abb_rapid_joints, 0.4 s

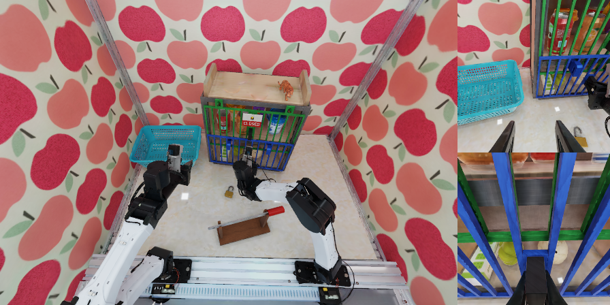R joints 48 120 71 29 50 16, 466 -23 126, 96 -13 -23, -13 -99 -1, 17. L joints -13 50 48 -17 1 -1, 318 230 284, 91 -22 -34, -24 -97 0, 41. Camera -94 55 867, 62 1 -78, 2 -100 0
T_ROB_R: MoveAbsJ [48.3,120.3,71.2,28.9,50.5,16.5], vmax, fine, tool0;
T_ROB_R: g_MoveTo 16.7;
T_ROB_L: MoveAbsJ [-13.2,49.7,47.5,-17.1,0.6,-0.7], vmax, fine, tool0;
T_ROB_L: g_MoveTo 41.3;

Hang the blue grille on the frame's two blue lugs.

T_ROB_R: MoveAbsJ [48.3,121.3,70.6,27.8,49.9,18.0], vmax, fine, tool0;
T_ROB_R: g_MoveTo 41.7;
T_ROB_L: g_MoveTo 41.6;
